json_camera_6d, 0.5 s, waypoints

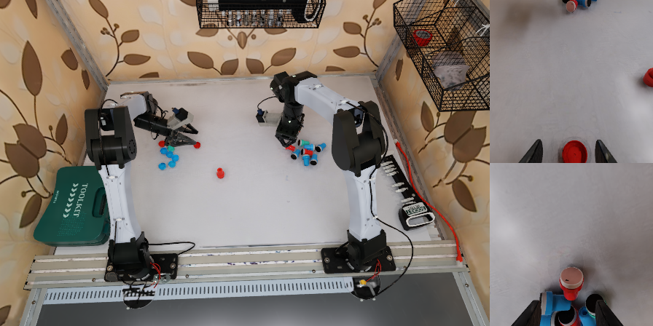R 146 -81 957, 2 53 85, 38 -79 48, 47. L -178 -90 980, 88 28 38, -5 85 -52, 44. Camera 831, -1 -52 -85
{"right": {"position": [0.146, -0.081, 0.957], "rotation": [-0.925, -0.311, 0.216, 0.379, -0.790, 0.482], "gripper": 0.047}, "left": {"position": [-0.178, -0.090, 0.980], "rotation": [0.472, -0.434, -0.768, -0.053, 0.855, -0.516], "gripper": 0.044}}

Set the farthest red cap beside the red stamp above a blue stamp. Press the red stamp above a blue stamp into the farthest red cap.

{"right": {"position": [0.147, -0.080, 0.959], "rotation": [-0.925, -0.311, 0.220, 0.380, -0.788, 0.484], "gripper": 0.048}, "left": {"position": [-0.178, -0.086, 0.979], "rotation": [0.473, -0.445, -0.760, -0.056, 0.846, -0.531], "gripper": 0.044}}
